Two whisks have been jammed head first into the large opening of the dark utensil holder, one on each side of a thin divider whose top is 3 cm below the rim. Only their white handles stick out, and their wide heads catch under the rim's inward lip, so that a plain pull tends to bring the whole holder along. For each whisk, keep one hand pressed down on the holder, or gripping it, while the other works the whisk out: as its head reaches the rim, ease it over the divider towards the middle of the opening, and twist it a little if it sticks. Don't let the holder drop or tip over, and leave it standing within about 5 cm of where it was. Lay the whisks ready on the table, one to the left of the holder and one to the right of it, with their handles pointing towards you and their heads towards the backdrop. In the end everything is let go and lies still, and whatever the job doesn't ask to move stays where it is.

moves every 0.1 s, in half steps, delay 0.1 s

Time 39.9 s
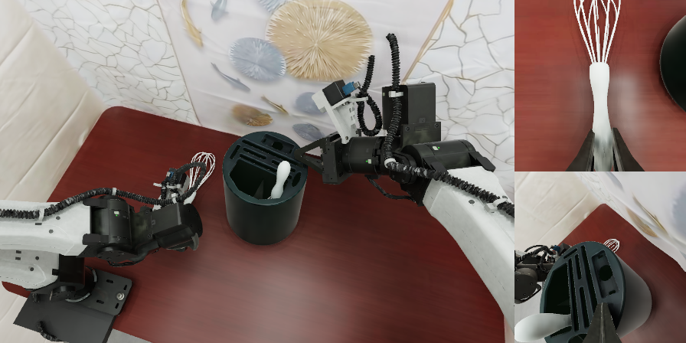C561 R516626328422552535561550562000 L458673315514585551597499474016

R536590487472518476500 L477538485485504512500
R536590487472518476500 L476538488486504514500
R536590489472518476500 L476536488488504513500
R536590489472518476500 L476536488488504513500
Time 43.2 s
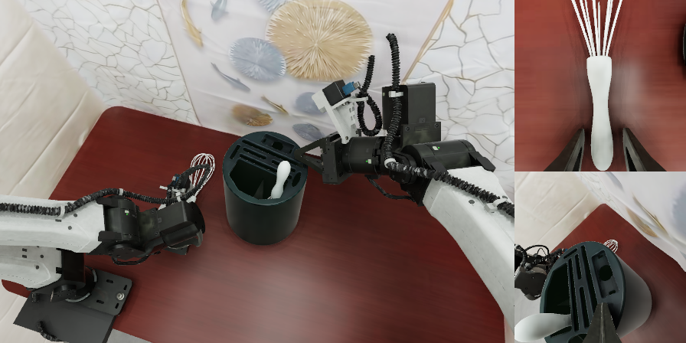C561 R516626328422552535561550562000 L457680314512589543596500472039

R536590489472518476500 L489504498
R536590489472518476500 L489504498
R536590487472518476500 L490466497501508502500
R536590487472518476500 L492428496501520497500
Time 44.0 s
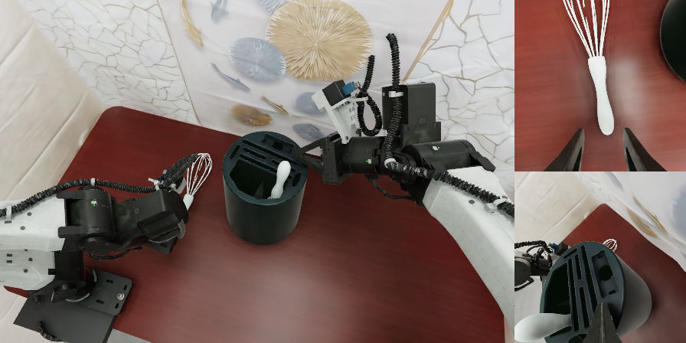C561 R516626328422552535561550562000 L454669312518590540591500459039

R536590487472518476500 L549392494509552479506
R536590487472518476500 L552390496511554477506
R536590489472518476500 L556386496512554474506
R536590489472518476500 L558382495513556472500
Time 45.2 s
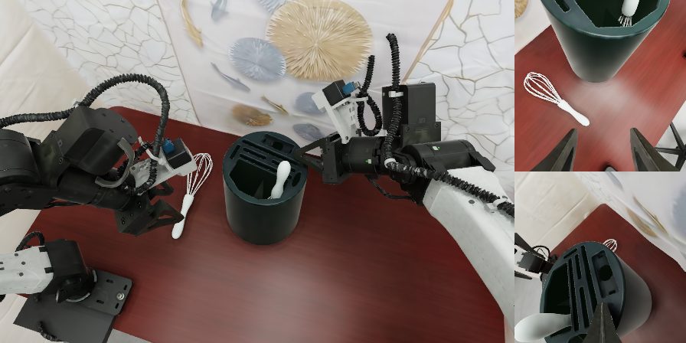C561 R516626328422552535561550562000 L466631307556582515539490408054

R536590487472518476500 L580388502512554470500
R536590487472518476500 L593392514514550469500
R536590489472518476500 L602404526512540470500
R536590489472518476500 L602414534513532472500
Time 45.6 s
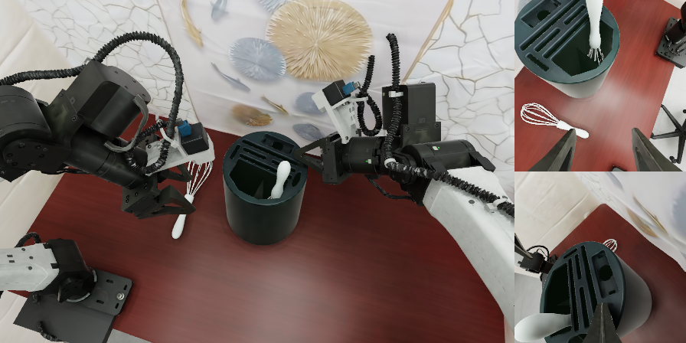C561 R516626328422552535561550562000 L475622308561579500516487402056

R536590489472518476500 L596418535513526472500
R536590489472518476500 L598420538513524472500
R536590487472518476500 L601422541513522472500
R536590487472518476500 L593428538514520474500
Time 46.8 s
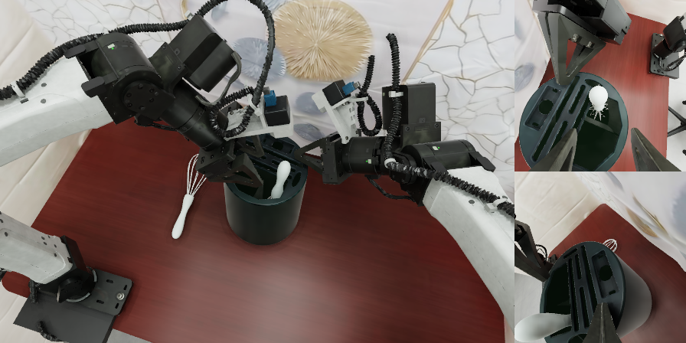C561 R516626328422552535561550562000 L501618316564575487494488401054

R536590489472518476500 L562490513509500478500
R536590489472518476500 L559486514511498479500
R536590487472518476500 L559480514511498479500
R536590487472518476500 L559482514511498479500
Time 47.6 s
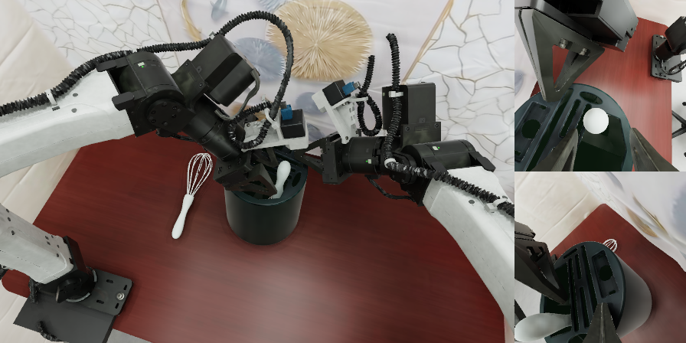C561 R516626328422552535561550562000 L507624314565575485492487401053

R536590487472518476500 L547478517512496481500
R536590487472518476500 L545474517512496481500
R536590487472518476500 L543474518510498481500
R536590489472518476500 L542474516510498481500
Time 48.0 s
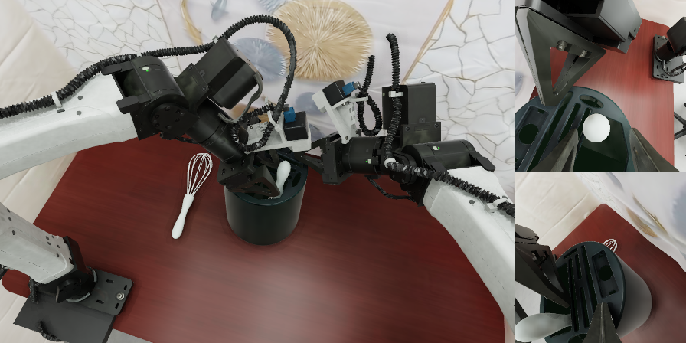C561 R516626328422552535561550562000 L508624314565574486492488401053

R536590489472518476500 L540474517510498481500
R536590489472518476500 L540472517510498481500
R536590487472518476500 L540472517510498481500
R536590487472518476500 L540472517510498481500
R536590487472518476500 L540472515510498481500
R536590489472518476500 L540472517510498481500
R536590489472518476500 L538472516511498483500
R536590489472518476500 L535474515511498483500
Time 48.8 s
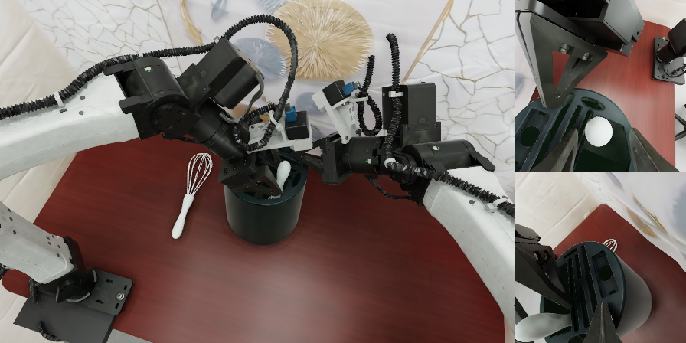C561 R516626328422552535561550562000 L509625315566574486493488401053

R536590487472518476500 L535472513511498483500
R536590487472518476500 L535472513511498483500
R536590489472518476500 L533472513511498483500
R536590489472518476500 L533472513511498483500
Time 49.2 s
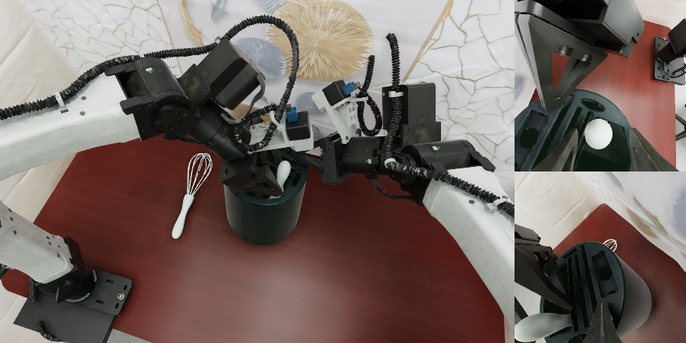C561 R516626328422552535561550562000 L509625315566574486493488401053

R536590487472518476500 L533472513509498484500
R536590487472518476500 L533472513509498484500
R536590489472518476500 L533472513509498484500
R536590489472518476500 L533472513509498484500
R536590489472518476500 L533472513509498484500
R536590487472518476500 L533472513511498483500
R536590487472518476500 L531474514510500486500
R536590487472518476500 L524476512508500486500
R536590489472518476500 L519478512508500488500
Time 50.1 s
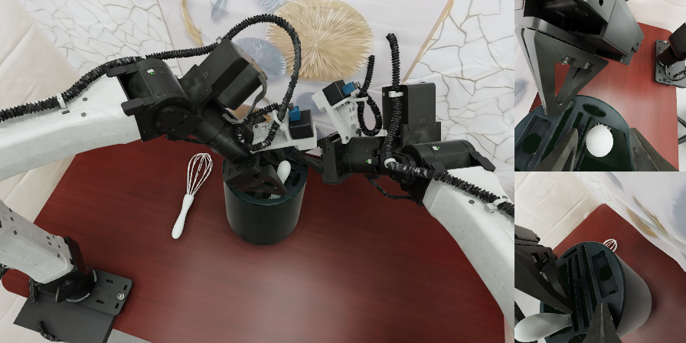C561 R516626328422552535561550562000 L511624315567573487493489401053

R536590489472518476500 L519476512508500488500
R536590489472518476500 L519476510508500488500
R536590487472518476500 L528464513508498482500
R536590487472518476500 L537452514509498478500
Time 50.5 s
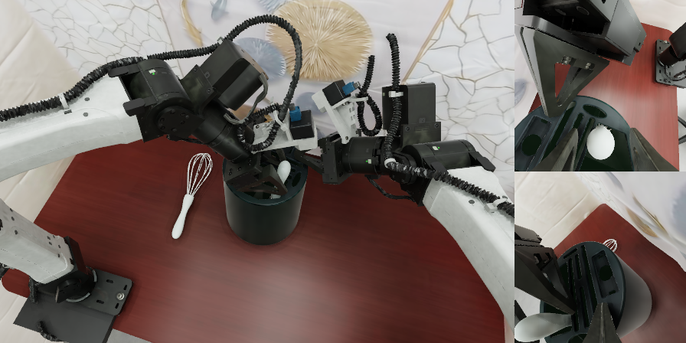C561 R516626328422552535561550562000 L511624315568573487493489401053

R536590489472518476500 L537454514509498478490
R536590489472518476500 L532456512510500481490
R536590489472518476500 L527460509509500484495
R536590487472518476500 L523464511507500485500
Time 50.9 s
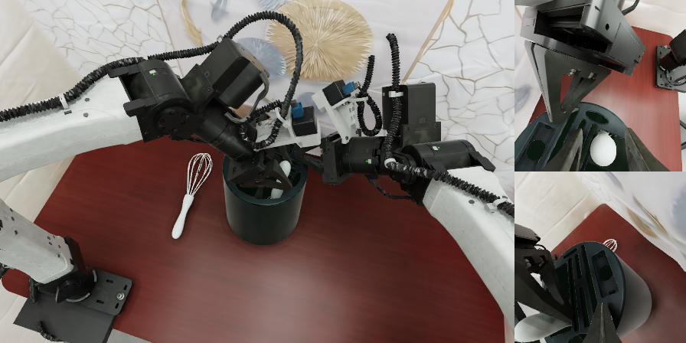C561 R516626328422552535561550562000 L513623316570571488493490401043

R536590489472518476500 L523466511507500485500
R536590489472518476500 L521466511508500486500
R536590489472518476500 L521466509508500486460
R536590487472518476500 L521468509508500486460
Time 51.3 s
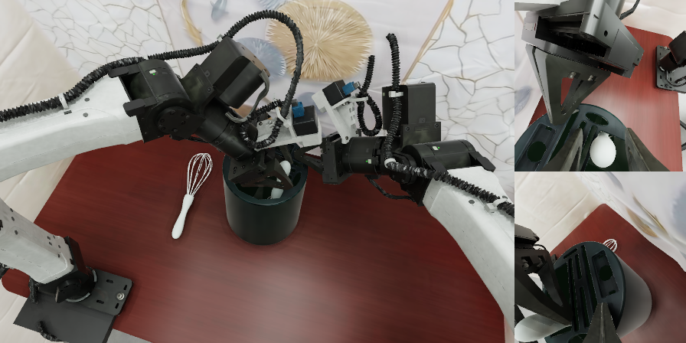C561 R516626328422552535561550562000 L513622316570570488493491401032

R536590487472518476500 L521466509508500486480
R536590487472518476500 L521468509508500486487
R536590489472518476500 L521466509508500486487
R536592489472518476500 L521468509508500486487
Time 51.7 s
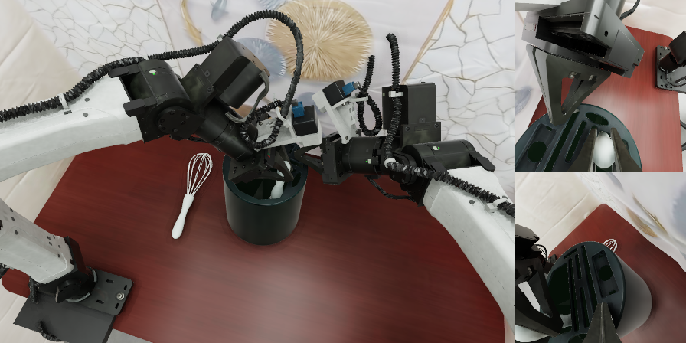C561 R516626328422552535561550562000 L513622316570570489493491401014

R536590489472518476500 L496442506507500478490
R536590487472518476500 L474416503507500472490
R536590487472518476500 L454392502507498461490
R536590487472518476500 L442374498508500452490
R536590489472518476500 L445374501508500452490
R536590489472518476500 L453378505509500456490
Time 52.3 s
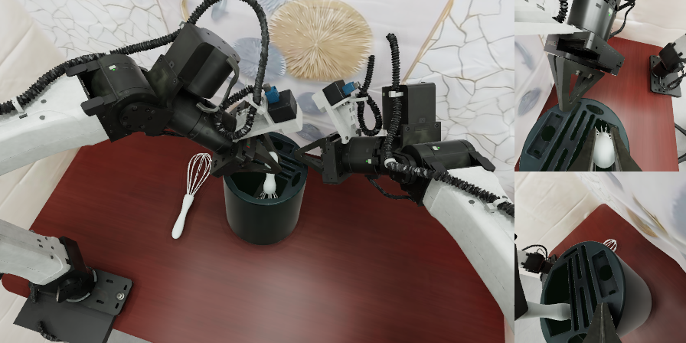C561 R516626328422552535561550562000 L507613316578562490494492401014

R536590487472518476500 L472382500511502466490
R536590487472518476500 L486388497512504474490
R536590487472518476500 L492390496513504484490
R537590486472518476500 L493390498513504489490
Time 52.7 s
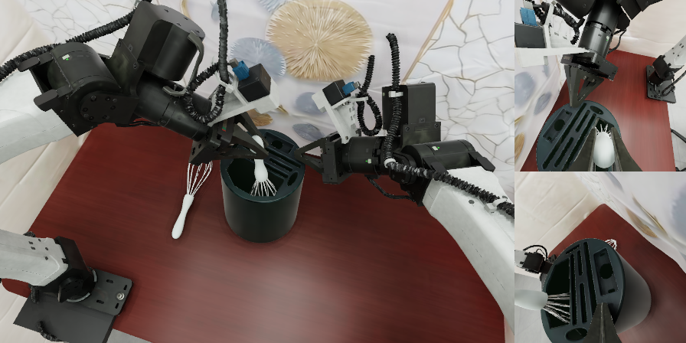C561 R516626328422552535561549562000 L503604317583555492494493400014

R536590487472518476500 L491402499512504493490
R536590487472518476500 L489414500511504496490
R536590487472518476500 L484410497510504492490
R537590486472518476500 L480406497508504488490
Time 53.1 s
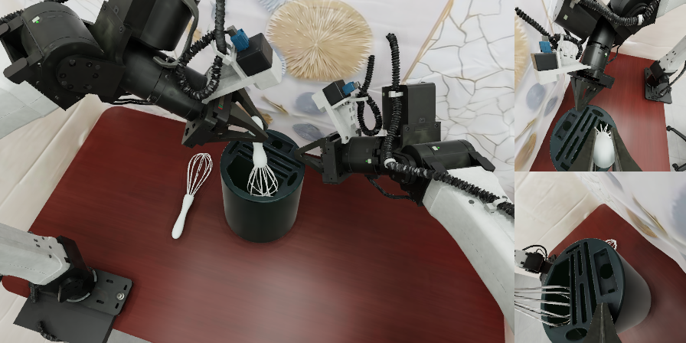C561 R516626328422552535561549562000 L502594317581557492494495400014

R537590486472518476500 L483422496508504486490
R537590486472518476500 L490440495505504485490
R536590487472518476500 L495466493503506490490
R536590487472518476500 L496474495503506490490
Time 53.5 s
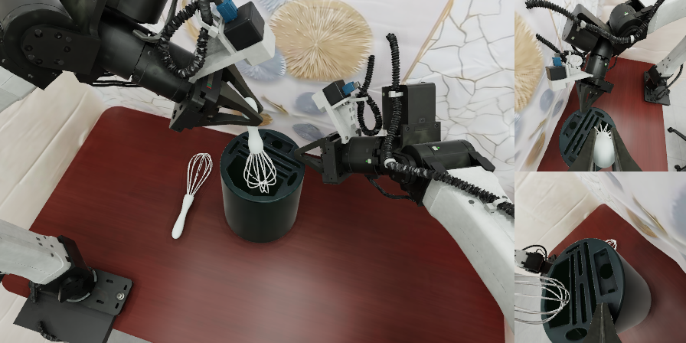C561 R516626328422552535561550562000 L500586317583556494495497400014

R536590487472518476500 L497472497503506490490
R536590487472518476500 L499470498505504490490
R536590487472518476500 L499472498505504490490
R537590486472518476500 L499470498505504490490
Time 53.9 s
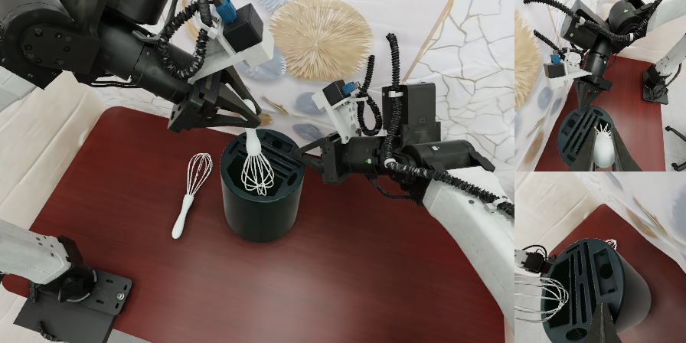C561 R516626328422552535561550562000 L500587317582557493495496400014

R537590486472518476500 L499470498505504490490
R536590487472518476500 L499470498505504490490
R536590487472518476500 L501470497507504489490
R536590487472518476500 L499470498507504489490
R537590486472518476500 L500472500505504490490
R536590487472518476500 L499472498505504490490
R536590487472518476500 L501472497505504490490
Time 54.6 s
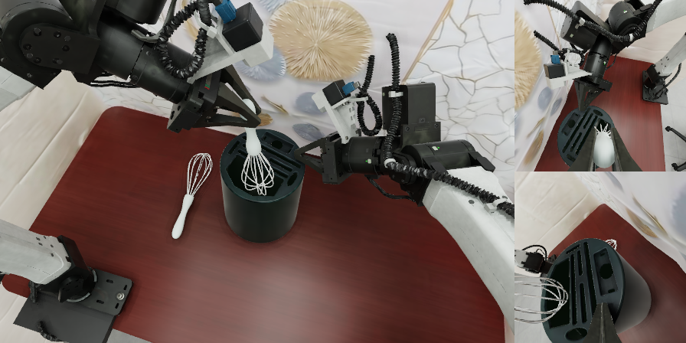C561 R516626328422552535561550562000 L500586317582556493495496400014

R536590487472518476500 L501474497505504490490
R537590486472518476500 L501474497505504490490
R537590486472518476500 L501474497505504490490
R536590487472518476500 L501474497505504490490
R536590487472518476500 L502474499505504490490
R536590487472518476500 L500476500505504492490
R537590486472518476500 L500478500505504492490
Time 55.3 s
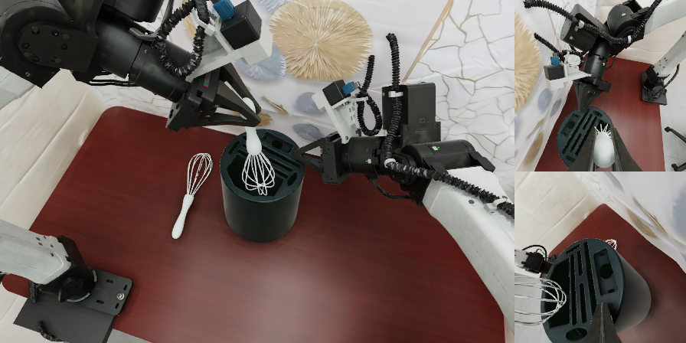C561 R516626328422552535561550562000 L500585317583555493494496400014

R536590487472518476500 L502484499506502493490
R536590487472518476500 L502488499504502494490
R536590487472518476500 L503488501504502494490
R534560487472518476509 L499476496506492493509
R532532488472518476500 L497464493509484490500
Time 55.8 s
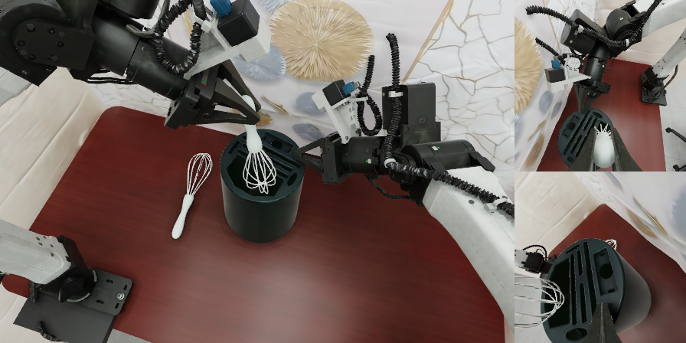C561 R516626328422552535561550562000 L500584317583555492493497400014

R528502490472518476500 L494452489510476488500
R527504492476516481500 L491454493512478487509
R530474489484516485500 L487446494513468484500
R536446487489516489500 L489446498513460484500
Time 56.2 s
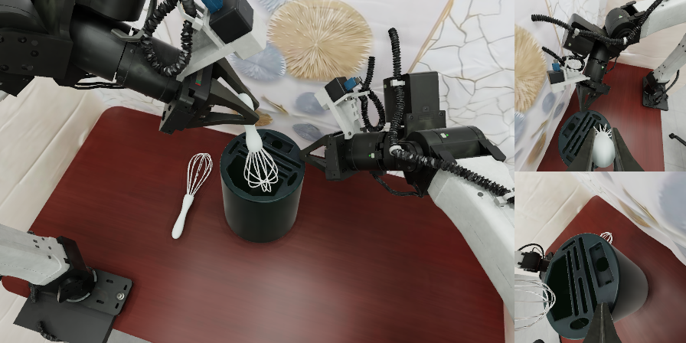C561 R518625326427560533567551555000 L499580314585552499499499400016

R559444480495522491500 L503454501511456485500
R579458471497528493500 L513460512511454483500
R598480459495532493500 L524468523511452483500
R572488465497526493500 L519478529510460486500
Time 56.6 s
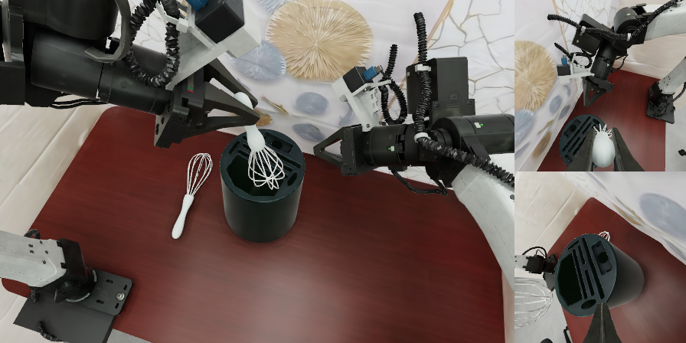C561 R525617324430562536571551548000 L500574310587548511511503401016

R570500463497524493500 L536482534511460485500
R576508463495524493500 L552486536511458483500
R592506459495528493500 L574490532513456482500
R570502465498522494500 L562496535510462486500
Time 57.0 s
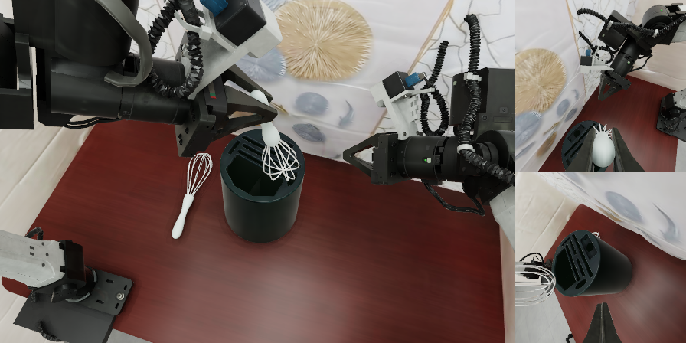C561 R536615320436563544577551538000 L505573310586544524524507403017

R561504469499520492500 L569500541509458484500
R562508477500522489500 L573494541510454481500
R572508482500528487500 L584492535511454479500
R587508487500536483500 L589504537513452478500
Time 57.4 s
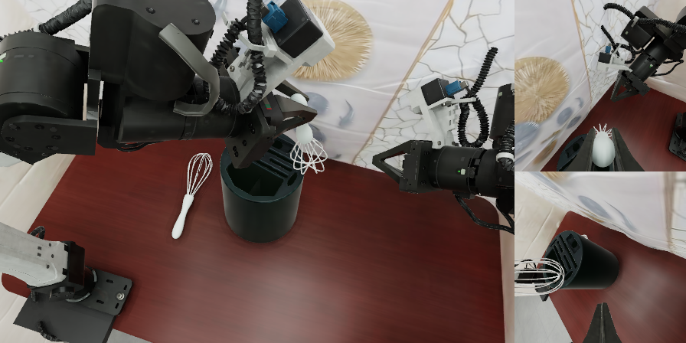C561 R546614318442564551582550530000 L516576312583541537537510407017

R592510489499540479500 L580500543514446474500
R582512491499536479500 L562486541514450469500
R585514492499538479500 L550500541513450467500
R589514492499540479500 L543518542514448469500
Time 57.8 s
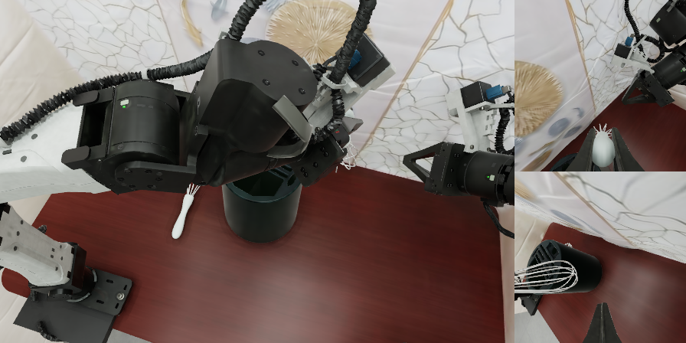C561 R558613317455566560588544517000 L529582315577536553552513415017

R587512493499540479500 L536532538511452472500
R591506498501542478500 L539548537512452474500
R596504500502544478500 L537552535512450474500
R594502501504544477500 L532544533512452474500
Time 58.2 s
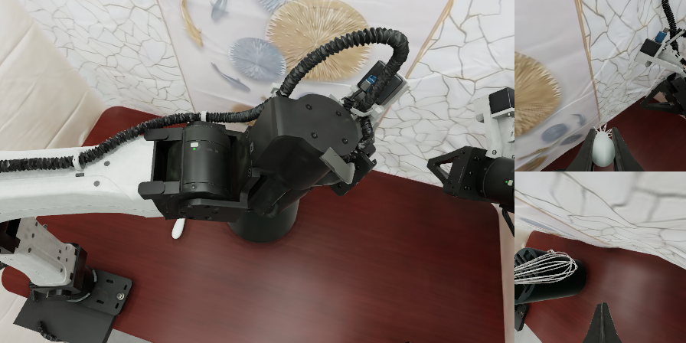C561 R568615317469570564592539503000 L536590319569528567566513426017

R597498502506544476500 L528548530512452474500
R599496503506546476500 L526552529512450474500
R598494504506544476500 L521548526512454474500
R573496502506534481500 L515562522511456477500
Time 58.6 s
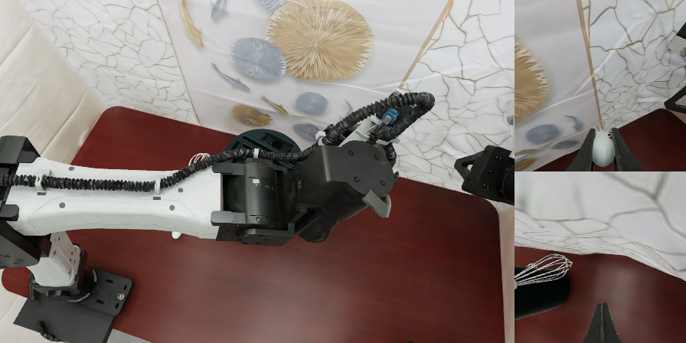C561 R580615317485572568594532487000 L543600322558520579579513439017

R551496500505526485500 L506566517511458477500
R536498499504520488500 L500568513509460478500
R532498499505516490500 L496578508508464480500
R529496498505516490500 L491584503508466482500
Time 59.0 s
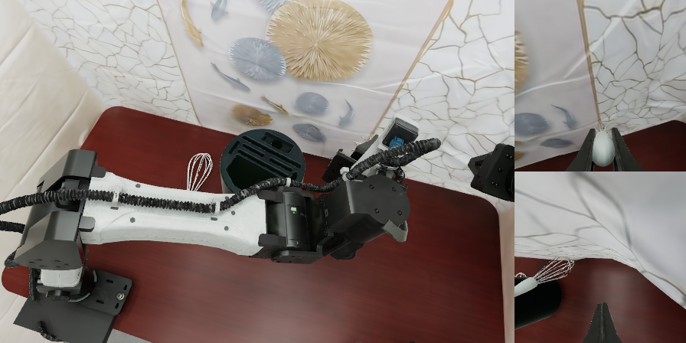C561 R584615317492572569594529481000 L547611325547513587587510452017

R527496498505514492500 L487590500506468483500
R527496498505514492500 L485566499505474485500
R527496498505514492500 L484568497505474485500
R525494499505514492500 L482572498505474485500
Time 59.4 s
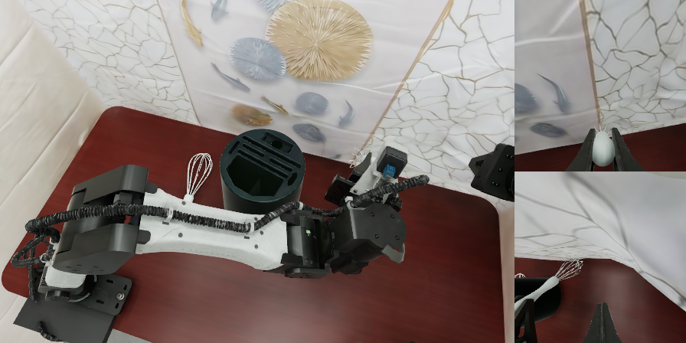C561 R584616317492572569594529481000 L548623325539509591591508460017

R525494499505514492500 L484586497506472487500
R523494498505512492500 L483604496502474493500
R518492497505510492500 L480608492500476496500
R518492497504510492500 L476590481494480496500
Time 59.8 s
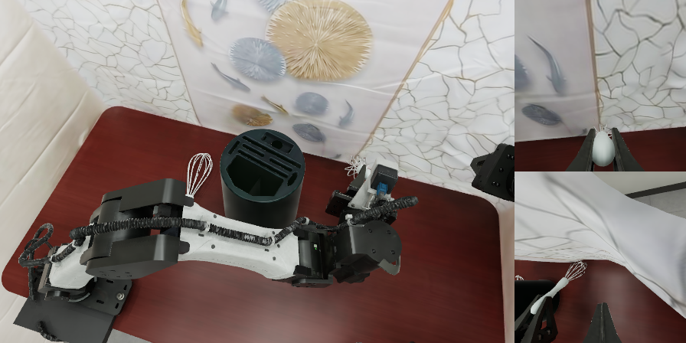C561 R585616317494572569594528479000 L549635325533507594594505467017

R516492498504510492500 L472576470490484495500
R516492498504510492500 L467564452485486499500
R516492498504508494500 L465566440482488504500
R515492499504508494500 L461568431480490510500
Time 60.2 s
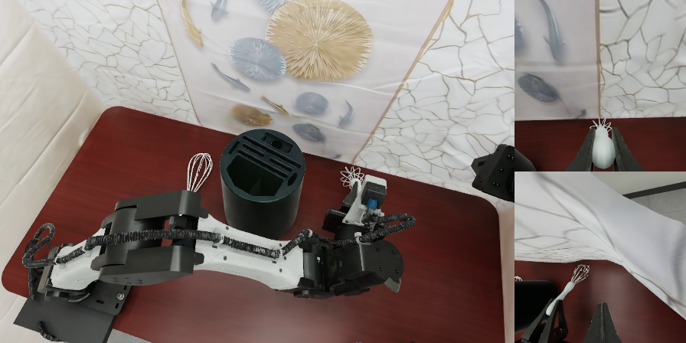C561 R585616317495572569594528479000 L548645321530512595595501470017

R515492499504508494500 L458570428481490511500
R515492499504508494500 L456574427480492514500
R515492499504508494500 L452586428477492519500
R515492499504508494500 L451596437471494526500
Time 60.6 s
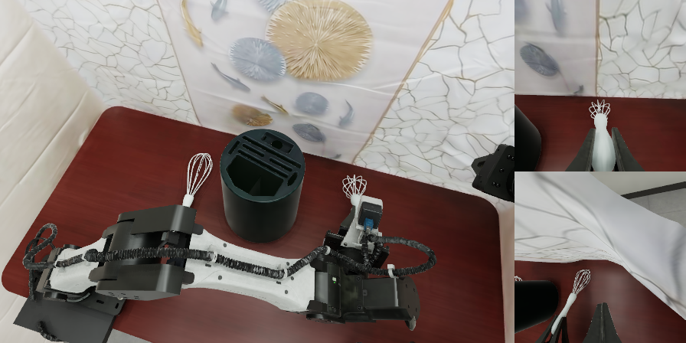C561 R586616317495572569594528479000 L546650311528524593596495472017

R512492498504508494500 L451594444464496528500
R510494498502506495500 L451588448458498531500
R506498500 L452582452455498529500
R504500500 L456582457454498532500
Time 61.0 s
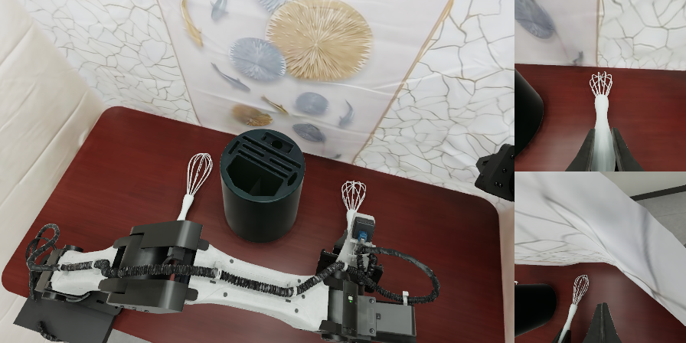C561 R587615317498571571594526477000 L544659303527544586596494473017

R504502500 L460586462452500533500
L462588467455500534500
L463586475459500532500
L466576483468500529500
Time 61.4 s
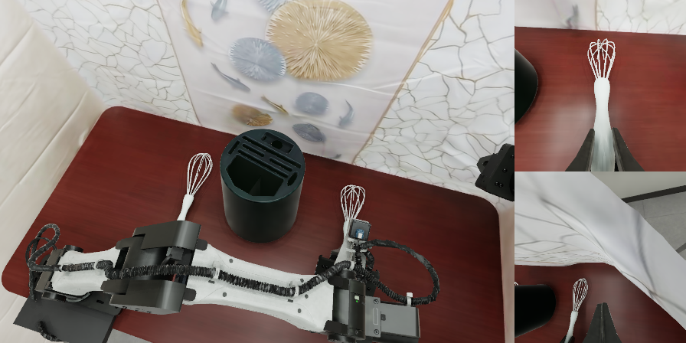C561 R587615317499571571594526476000 L542667296524565572596495472017

L465568492476498526500
L469558497483498523500
L470554500489498521500
L471552502491498521500
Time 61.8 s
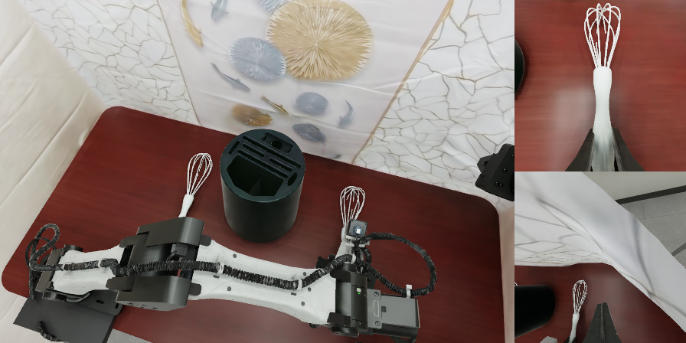C561 R587615317499571571594525476000 L541673294521576561596495472017

L470550505492498520500
L470550505494498519500
L470548505494498519500
L470544507498498518500
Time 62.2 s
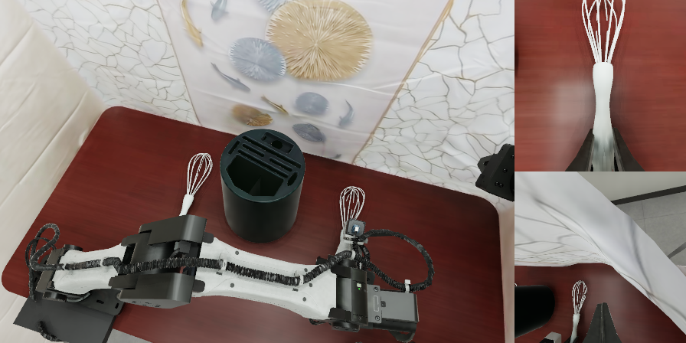C561 R587615317499571571594525476000 L541676293520581556596495473017

L471540509502498516500
L471536509504498518500
L471534509504500518500
L471534509504498518500
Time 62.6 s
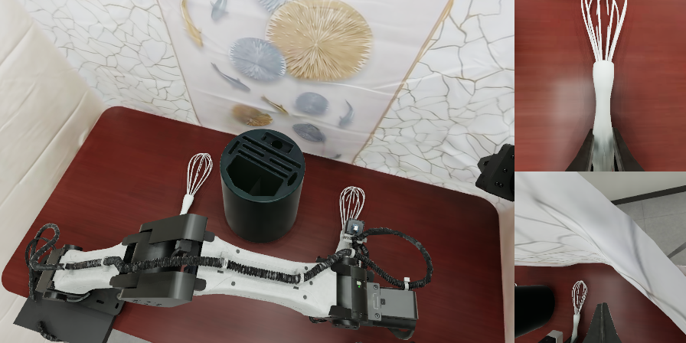C561 R587615317499571571594525476000 L541677293520582554596495473017

L472532510506498517500
L472532510506498517500
L472530510506498517500
L474530510506498515500
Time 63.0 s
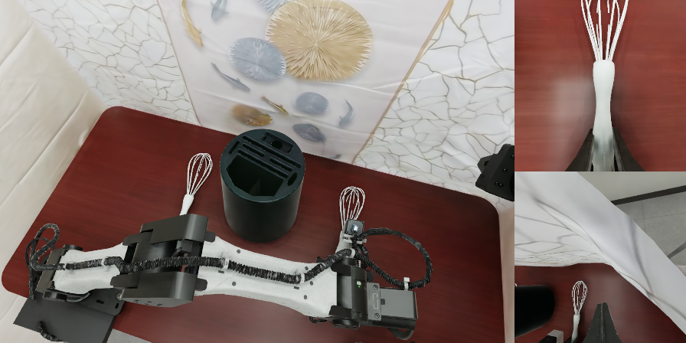C561 R587615317499571571594525476000 L541677293519582553596495473017

L474530510506498515500
L474530510506498515500
L474528510506498515500
L474528510506498517500
L474526510507498514500
L474522510507498514500
L474518512507498512500
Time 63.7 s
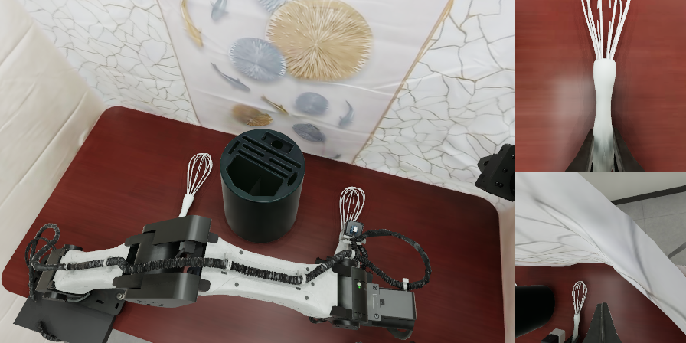C561 R587615317499571571594525476000 L541679293518583553596496473017

L476516511507498512500
L476518511507498512500
L476518509507498512500
L476516511507498512500
L474516512507498512500
L474516512507498512500
L476516511507498512500
L474516512507498512500
L476516511507498512500
L476524511507498512500
L476530511507498512500
L474530512507498512523
L476530511507498512523
L476526511507498512513
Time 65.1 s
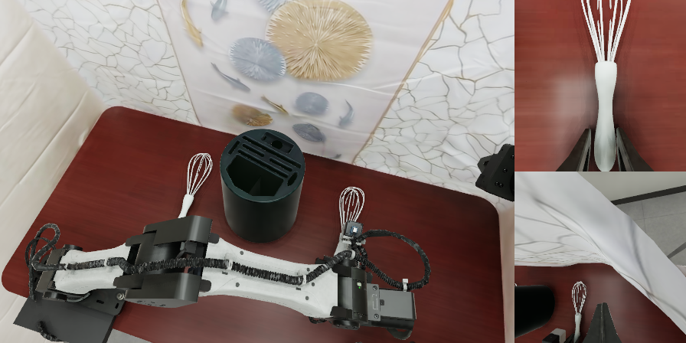C561 R587615317499571571594525476000 L540679292518583553596497473032

L476524511509498512500
L476522511509498512500
L476522511509498512500
L477484513509498512500
L477446513509498512500
L478400515508498510500
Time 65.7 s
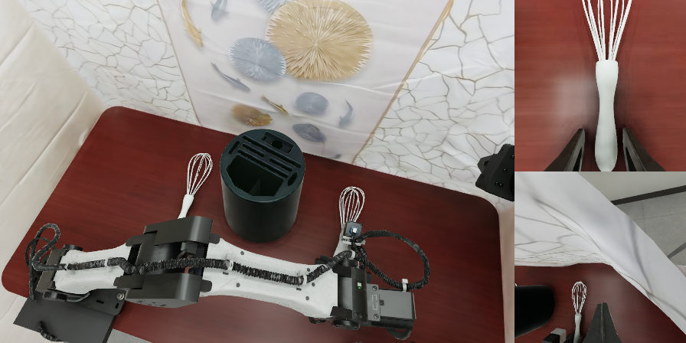C561 R587615317499571571594525476000 L540679292517583553596498473039

L482362515507498508500
L477346519507498508500
L473338525508498510500
L462394525510498515500
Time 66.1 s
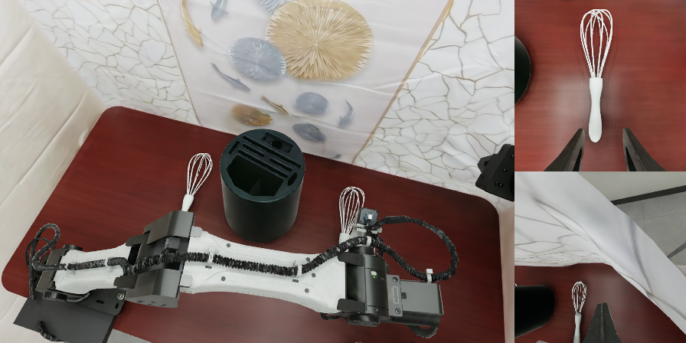C561 R587615317499571571594525476000 L543660292520583552596494473039

L453458522510500522500
L447524518511500534500
L457534516511500530500
L471520515510500520500
